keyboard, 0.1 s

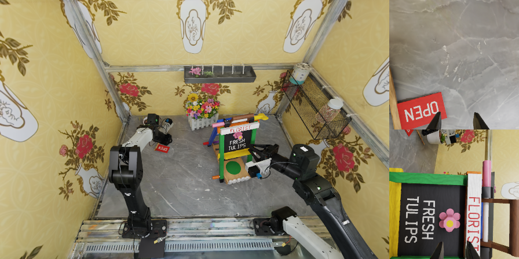R 227 557 371, -64 26 73, -9 -96 26, 23. L -169 780 585, 33 85 41, 86 -10 -49, 33. Camera 889, -1 76 65, 100 1 0

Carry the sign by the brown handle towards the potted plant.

R> a6 r8 w13 i3 e2 j1 z10 L> a12 f12 w10 k3 q2 j2
